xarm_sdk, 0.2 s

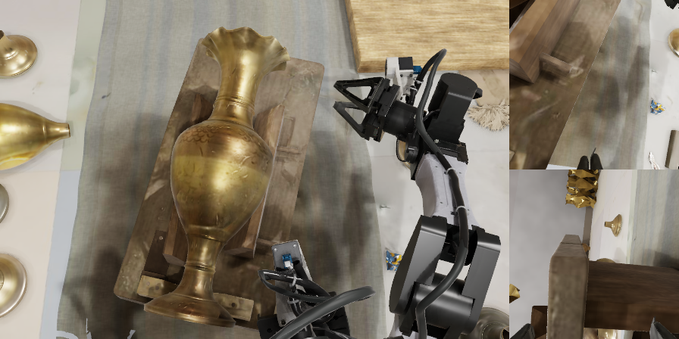R 524 -181 229, 50 86 -10, 9 -17 -98, 71. L 164 -79 299, 71 -3 -70, 14 -97 19, 0. Camera 4 -3 970, 45 -3 -89, -1 -100 3
right.set_servo_cartesian([523.7, -181.4, 228.9, -95.9, -9.4, -29.3])
right.set_gripper_position(656)
left.set_servo_cartesian([163.6, -79.3, 298.8, 164.7, -43.3, 19.1])
left.set_gripper_position(0)

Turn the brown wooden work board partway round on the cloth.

right.set_servo_cartesian([533.2, -172.7, 232.5, -92.8, -4.2, -25.5])
right.set_gripper_position(646)
left.set_servo_cartesian([167.2, -85.0, 264.3, 166.0, -45.7, 24.2])
